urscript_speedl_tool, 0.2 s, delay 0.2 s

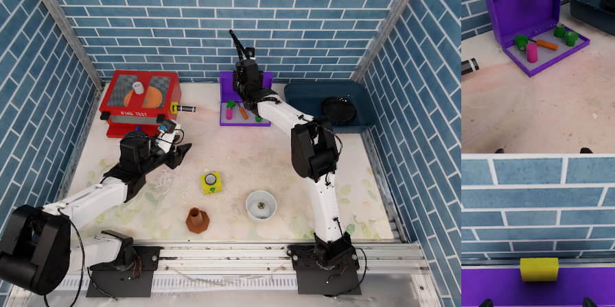R 68 653 739, 1 37 93, 100 0 -1, 57. L -150 682 450, 57 38 73, 79 0 -62, 49. Camera 833, 1 86 51, 100 -1 0

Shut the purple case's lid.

speedl(in_tool([-0.010, 0.007, 0.039, 0.00, -0.03, -0.03]), a=5) # right
rq_move(97) # right
speedl(in_tool([0.000, 0.000, 0.000, 0.00, 0.00, 0.00]), a=5) # left
rq_move(119) # left
